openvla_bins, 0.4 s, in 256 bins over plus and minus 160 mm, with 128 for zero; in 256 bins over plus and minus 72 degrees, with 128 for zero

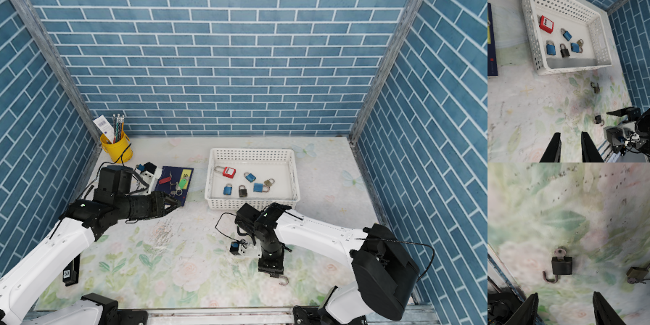R 85 295 788, 9 65 75, 16 -75 64, 58. L -197 120 757, 65 6 76, 75 -25 -62, 21. Camera 868, 1 -64 -77

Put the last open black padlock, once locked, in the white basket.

128 129 130 128 127 128 162 128 128 127 128 128 128 59
